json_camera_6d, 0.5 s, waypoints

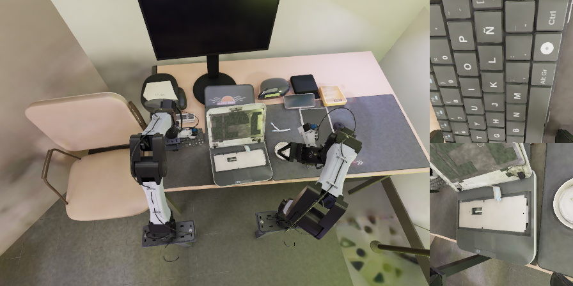R 277 42 861, -59 0 81, 79 17 58, 92. L -191 -11 1076, -1 37 93, 14 92 -36, 92. Camera 968, -2 -46 -89
{"right": {"position": [0.277, 0.042, 0.861], "rotation": [0.141, -0.985, 0.102, 0.794, 0.174, 0.582], "gripper": 0.092}, "left": {"position": [-0.191, -0.011, 1.076], "rotation": [0.990, -0.130, 0.060, 0.143, 0.921, -0.363], "gripper": 0.092}}

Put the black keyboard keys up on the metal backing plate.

{"right": {"position": [0.277, 0.042, 0.861], "rotation": [0.141, -0.985, 0.100, 0.794, 0.173, 0.582], "gripper": 0.092}, "left": {"position": [-0.194, -0.036, 1.086], "rotation": [0.986, -0.154, 0.057, 0.164, 0.922, -0.350], "gripper": 0.092}}
